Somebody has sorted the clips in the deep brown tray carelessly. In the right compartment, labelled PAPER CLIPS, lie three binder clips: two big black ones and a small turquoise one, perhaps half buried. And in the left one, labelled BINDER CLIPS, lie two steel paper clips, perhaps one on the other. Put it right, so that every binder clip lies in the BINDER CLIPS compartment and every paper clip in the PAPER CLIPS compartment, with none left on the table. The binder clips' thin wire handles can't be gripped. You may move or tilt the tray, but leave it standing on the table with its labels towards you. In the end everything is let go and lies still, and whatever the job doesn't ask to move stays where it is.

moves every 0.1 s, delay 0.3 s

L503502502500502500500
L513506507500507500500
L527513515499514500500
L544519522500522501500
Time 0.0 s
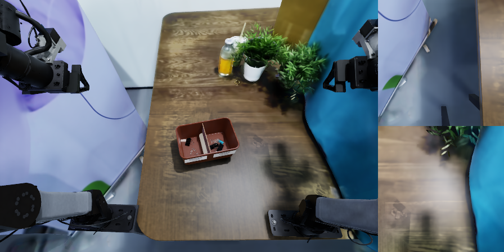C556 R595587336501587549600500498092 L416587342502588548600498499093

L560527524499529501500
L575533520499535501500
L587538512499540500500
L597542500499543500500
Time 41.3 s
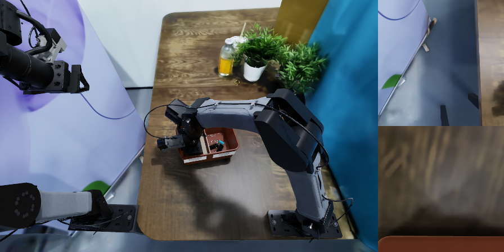C556 R493664329483598496482501598000 L416587342502588547600498499089

R490483503502499506500
R490483503502499506500
R490483503502499506500
R490483503502499506500
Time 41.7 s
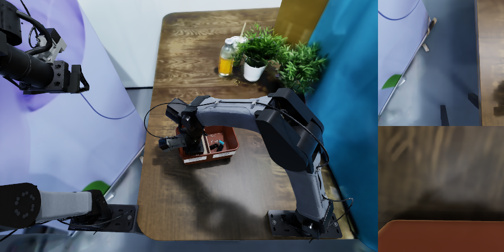C556 R495663328487599494482503598000 L416587342502588547600498499089

R488478504503500507500
R487474505503500507500
R486462507504500508500
R486454507504500508500
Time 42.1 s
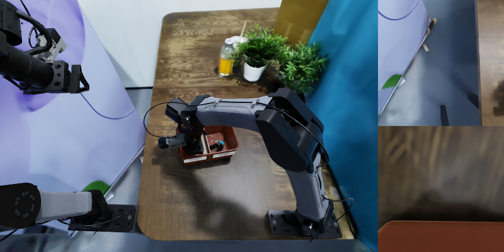C556 R494662329486599495482502598000 L416587342502588547600498499089

R496443505503501508509
R505436504501502509509
R514449502498502512520
R515467501496501514515
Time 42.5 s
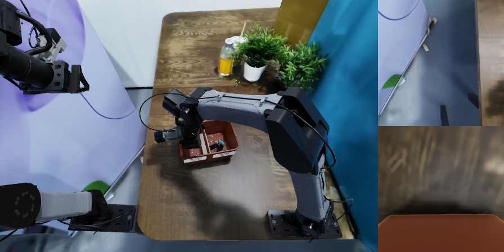C556 R491653331481598498482498598001 L416587342502588547600498499089

R515485495494499512507
R512496492493497515516
R508497494494496520516
R507498493494496519519
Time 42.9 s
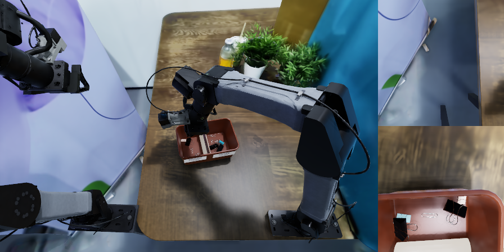C556 R496636335470595500487495599021 L416587342502588547600498499089

R506499489494496515512
R504502486493496513506
R502505485493496511507
R501505486493496510506
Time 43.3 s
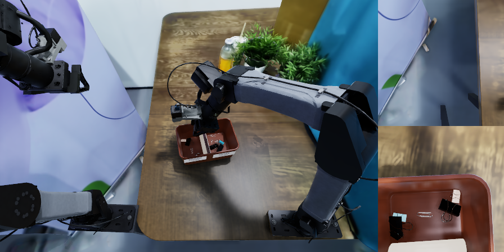C556 R500636337454589498487496599046 L416587342502588547600498499089

R499503486495496507500
R498501487496497505500
R498500489497498503500
R499500490497498502500
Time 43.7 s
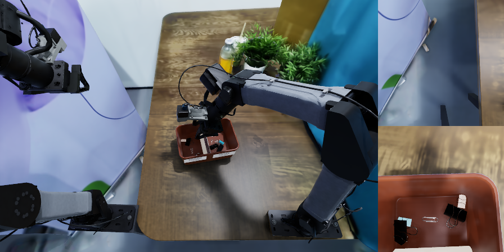C556 R501637336446584493485499599054 L416587342502588547600498499089

R500501491498498502500
R500501491498498502500
R500501492
R499500496
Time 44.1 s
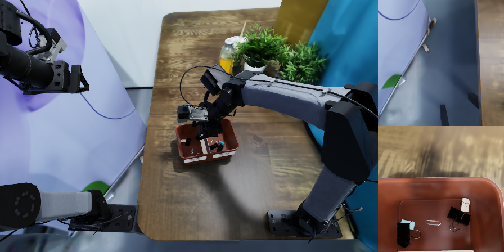C556 R500637335445583491484500599054 L416587342502588547600498499089

R499500498
hold
hold
hold
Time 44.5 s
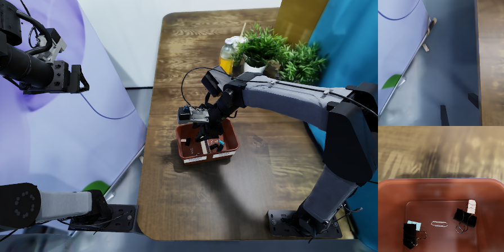C556 R500637333444582489483501599054 L416587342502588547600498499089

R508493508501505500500 L510507505499505500500
R516486516501509500500 L519514510497510501500
R526480523501515499500 L529521514496515501495
R532479527500518498505 L533528514495518502495
R526483523500516497500 L526525510495515502494
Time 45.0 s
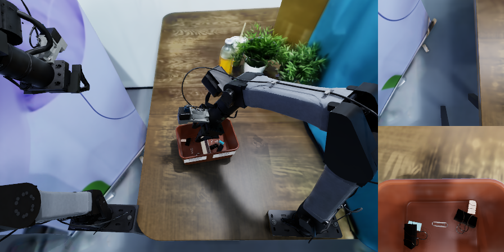C556 R501636334443582490484501599054 L417587342503588548600498497089

R527482524500517497505 L527524507495516502494
R529479526500519496500 L530524508496517502494
R528477526501518497500 L529524506496516502494
R530475526502519497500 L531526504495517502494
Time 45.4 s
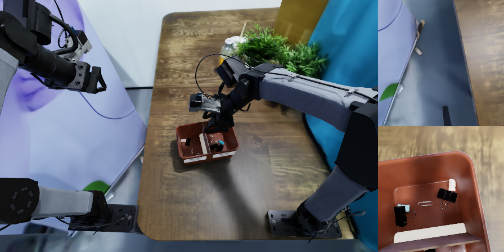C556 R510632339443582497498502600059 L427592348509589545598499481082

R533475524501520497500 L535527503496518501494
R530478522501518497500 L531525502496516501494
R532477521502519497506 L533526499495517501494
R534476519501520497506 L536527498496518501494
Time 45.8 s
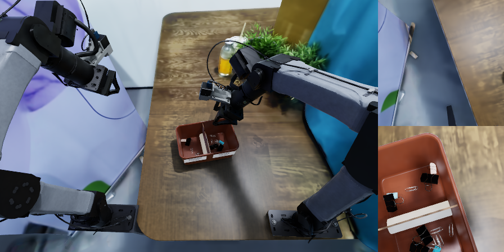C556 R519627345445583505514503599060 L436598352514590542594501466073

R532478518501519497500 L533525497496517501494
R533477518502519497500 L534527494495517501494
R536477515501520497500 L537528493496518501494
R534479514501519497500 L534526492496517501494
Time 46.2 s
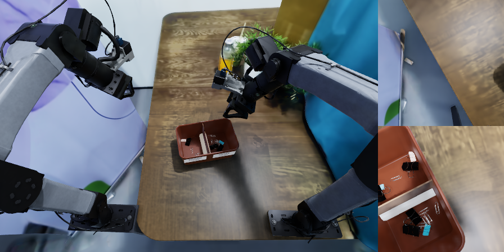C556 R528621349448584514531503595066 L446604354519591538587502451064

R535477513501519497506 L534528489495517501494
R536476511501520497506 L535528488496518501494
R534478511501519497500 L533527487495517501494
R535477510502519497500 L533529484495517501494
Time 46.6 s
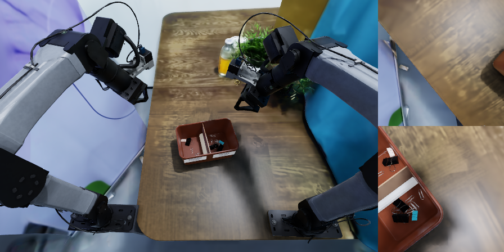C556 R538616351453585522547503588067 L457609354523592533578503437055

R537477507501520497500 L535529483496518501494
R535479506501519497500 L532528482496517501494
R536478505502520498507 L532529479495517502494
R537478503501520498507 L532530477495518502494
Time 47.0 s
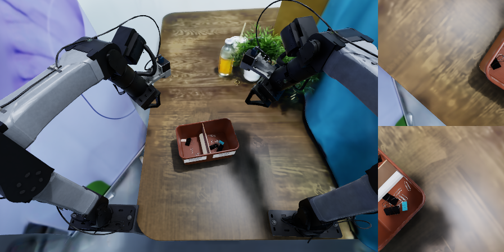C556 R548611353458586529561503579071 L468616352527592528567503426047

R536480502501519498500 L530528477496517502494
R535479501501519497500 L528529475496517502494
R536479499501520497500 L529529473496518502494
R534479499501519497500 L526528474495517502494
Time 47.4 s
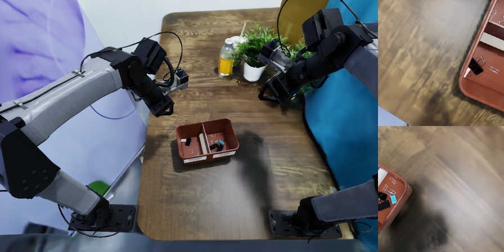C556 R558606352464586535574503567077 L479622348529593522553504415038

R537478496501521497506 L526530472495517502494
R539478494501522497506 L527530470496518502494
R534481495502519497500 L521526472496515501494
R534479492502520497500 L515520478497512501494
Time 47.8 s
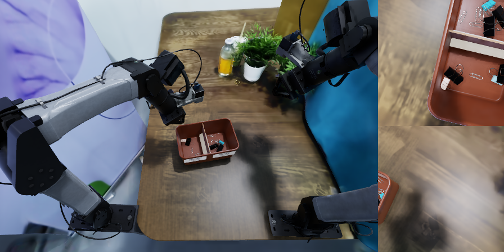C556 R567601350471587540584503554079 L489628343531594517538504408029

R537478488501522498500 L511515484498510500494
R531482492501519498500 L508513487498508500494
R530482491502519497506 L503513488497506501494
R528484489500518498506 L500512490496504501500
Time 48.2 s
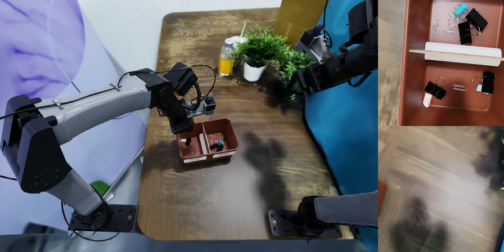C556 R577596347480587545592502538082 L496633338532594513526504404020

R530484488500519498500 L500511490496503501500
R523486494501514497500 L500511490496503501500
R519488495501513497500 L500510490496503501500
R518489494500512497500 L500509492497503500500
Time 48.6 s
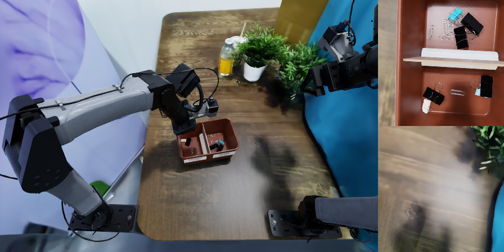C556 R584592342487587547597502522088 L498634337533594513523505403013

R519489493500512498500 L501505495
R518489494501511497500 L501502497
R517489495501510497500
R515490495501510497500
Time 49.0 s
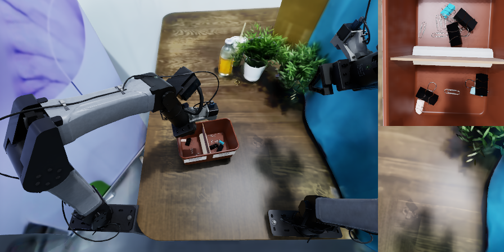C556 R588590340491587548599502513088 L497636335532594509521502402013

R515492495500510498500
R515493494499510498500
R514494495499509498500
R512494498499507498500
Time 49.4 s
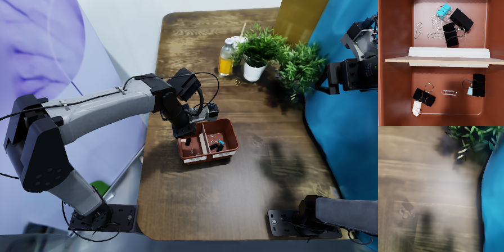C556 R591589338495587550600502507088 L498636334533594508520502402013

R511494499500506497500
R510494501500505497500
R509495501500505497500
R509494501500505497500
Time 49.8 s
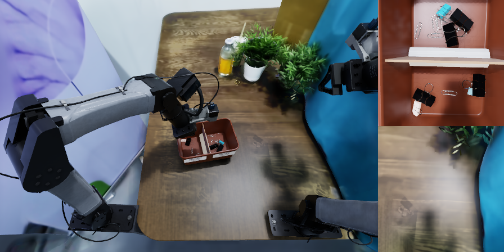C556 R592589336496587549600503503088 L498636334533594508520502402013

R509495501500505497500
R507497501500504498500
R505500501499503499500
R504501501
R502501501
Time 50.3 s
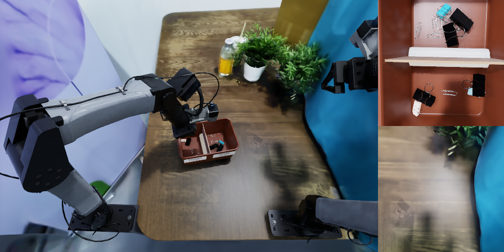C556 R593587336499587550600501500088 L498636334533594508520502402013

R501502501
hold
hold
hold
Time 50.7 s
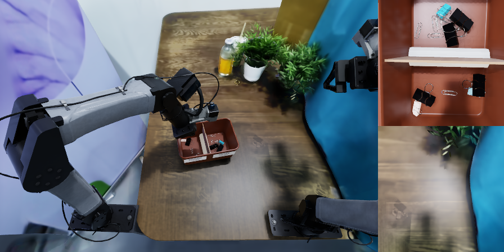C556 R594587336501587549600500498088 L498636334533594508520502402013

hold
L501507499499500504495
L502514497499501507495
L500527496498501513495
L495535496498500517495
L493539499499498516500
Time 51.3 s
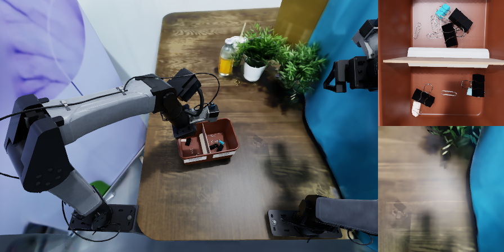C556 R595587336501587549600500498088 L498637334532594508519501402008

L494536502501497512500
L494532503501497509500
L493524502501497508500
L494522503501498505500
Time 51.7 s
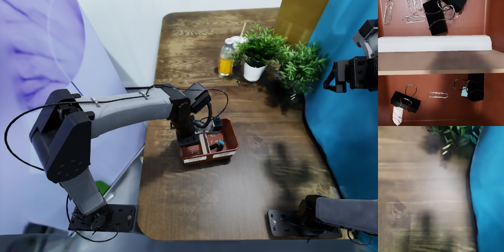C556 R595587336501587549600500498088 L498649331518598503516500401000

L496520505502498503500
L496520504501498503500
L495518503500497503500
L496515503500498502500
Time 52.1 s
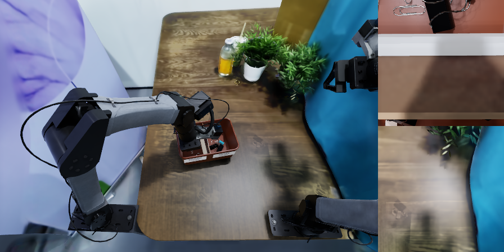C556 R595587336501587549600500498088 L497657331514599504517501401000

L496513503501498502500
L497512503501498502500
L496511503500498502500
L497511503501498502500
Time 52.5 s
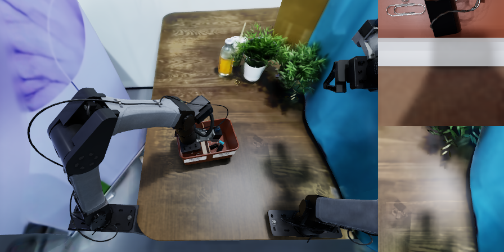C556 R595587336501587549600500498088 L497661332513599504517502402000

L497507504
L497504504
L497503503
L497503504
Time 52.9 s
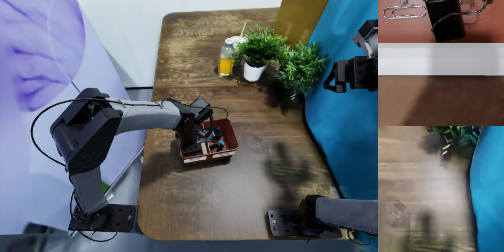C556 R595587336501587549600500498088 L498664332514599505517503402000

L497503504
L497503504
L497503504
L497503504
L498503503
L498503503
L498503503
L498503503
L498503502
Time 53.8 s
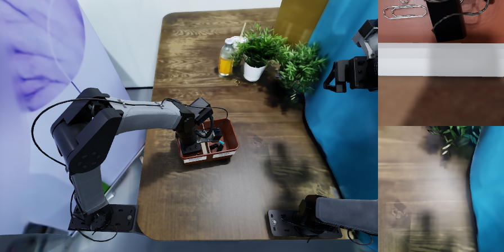C556 R595587336501587549600500498088 L498664332514599505518503402000

L499502502
L498502502
L498502502
L499502501
L499502501
L498502501
L498502502
L498502502
L498502501
L503502502498501502500
L507502502496502503500
L508502502496502502500
L510502502496503501500
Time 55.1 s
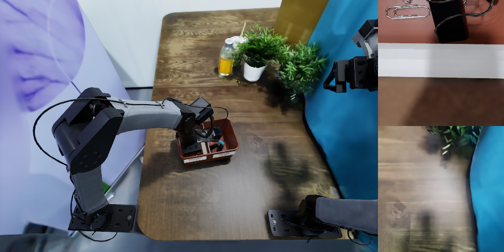C556 R595587336501587549600500498088 L498664332513599504519502402000

L510502500495504501500
L512502500494504501500
L510502500496504499500
L508499498498503498500
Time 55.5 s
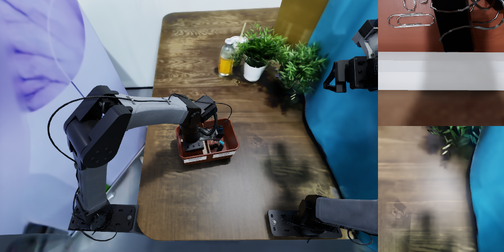C556 R595587336501587549600500498088 L499664333508600500519499402000

L504497497498503497500
L505497497498503497500
L505497497498503497500
L505497497498503497500
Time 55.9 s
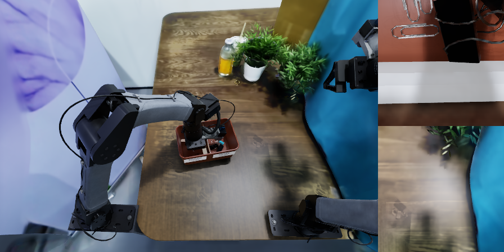C556 R595587336501587549600500498088 L500664334505600498518497402000

L505497497498503497500
L505497497498502497500
L505497497498502497500
L504497497498501497500
L504497497498501497500
L503497498
L502498499
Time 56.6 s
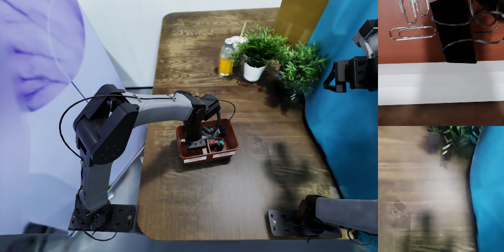C556 R595587336501587549600500498088 L500664334505600497516497401000

L501498500
L500498501
L500498501
L500498501
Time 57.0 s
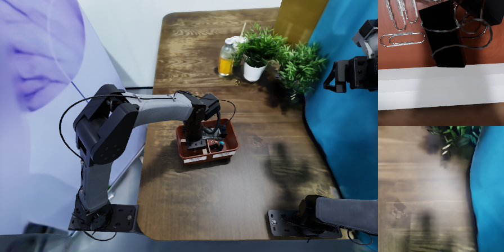C556 R595587336501587549600500498088 L501664333507600495515494401000

L500498501
L500498501
L500498501
L500498501
L499498502
L499498502
L500488501
L500478501
L501478502
L504482505503500498500
L503486504503500498500
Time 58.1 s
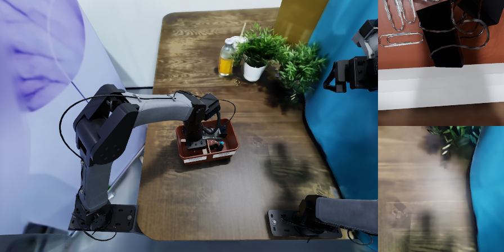C556 R595587336501587549600500498088 L501663333507600494515493401000

L502489503
L501489503
L501489503
L501491503
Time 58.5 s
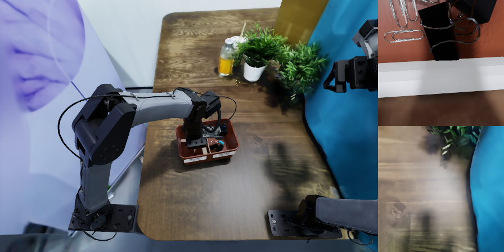C556 R595587336501587549600500498088 L501661333507600494515493401000

L501494503
L500498501
hold
hold
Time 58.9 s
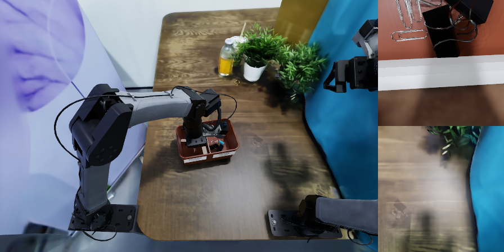C556 R595587336501587549600500498088 L501659333508600496515495401000

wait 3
L502495502501500499500
L505490504502499498500
L508477507503499496500
L510466508504500495500
L504451505504499494509
L498443502503499494509
